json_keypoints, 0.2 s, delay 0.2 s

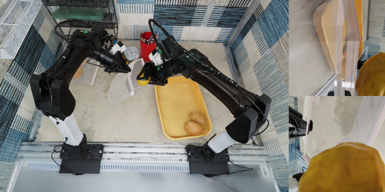R 274 12 246, 11 65 -75, 8 -76 -64, 60. L 329 92 236, -9 -78 -62, -11 -61 78, 9. Camera -108 20 832, 46 -1 -89, 1 -100 2
{"right": {"points": [260.7, -66.2, 336.4, 270.5, 42.2, 272.0, 277.2, -18.7, 220.4]}, "left": {"points": [340.3, 185.2, 310.0, 327.7, 82.9, 246.9, 330.9, 100.5, 224.3]}}

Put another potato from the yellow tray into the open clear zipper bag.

{"right": {"points": [268.2, -40.6, 310.2, 281.6, 68.0, 248.2, 287.9, 12.5, 197.9]}, "left": {"points": [340.4, 185.2, 310.0, 328.3, 85.5, 243.5, 330.6, 97.7, 227.8]}}
